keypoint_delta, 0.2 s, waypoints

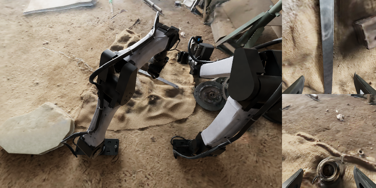R 281 507 484, -2 46 89, 100 6 -1, 80. L 91 500 344, 5 100 6, 50 -8 86, 78. Camera 589, 0 93 38, 100 0 0

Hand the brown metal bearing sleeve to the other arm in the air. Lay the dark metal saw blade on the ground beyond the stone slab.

R499509508517504498485501499 L504520507490505474506495504
